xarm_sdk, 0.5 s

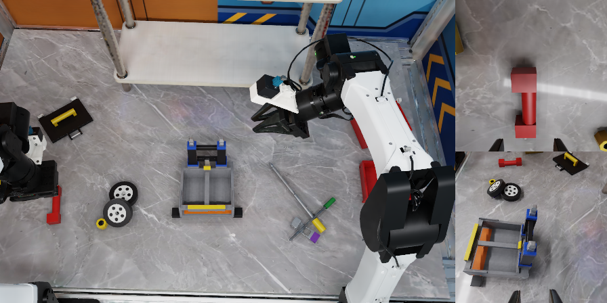R 354 -108 202, -7 81 -58, 100 8 0, 23. L 240 338 75, 3 0 -100, 16 -99 0, 38. Camera -43 -40 890, 43 -1 -90, 2 -100 2
right.set_servo_cartesian([354.0, -108.1, 201.5, -180.0, -54.7, 94.7])
right.set_gripper_position(203)
left.set_servo_cartesian([240.1, 337.6, 74.6, -180.0, -1.7, 9.1])
left.set_gripper_position(337)

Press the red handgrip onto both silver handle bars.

right.set_servo_cartesian([353.9, -108.0, 201.7, -179.9, -54.7, 94.7])
right.set_gripper_position(215)
left.set_servo_cartesian([236.5, 337.1, 30.2, -180.3, -0.6, 9.7])
left.set_gripper_position(334)
